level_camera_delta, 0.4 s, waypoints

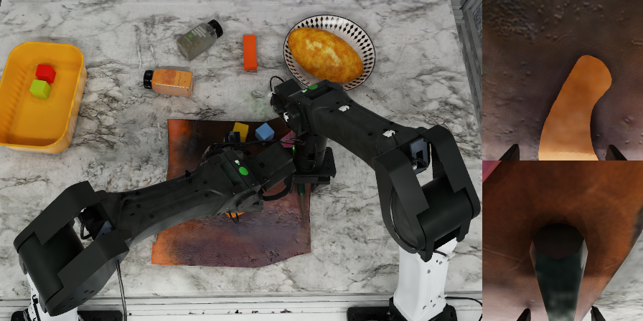R 136 844 265, 1 96 -29, 100 -1 2, 40. L -4 833 242, -4 97 24, 100 2 6, 60. Camera 863, 1 93 36, 100 -2 0

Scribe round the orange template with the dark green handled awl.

R498502501501500500499 L542417498506519446502
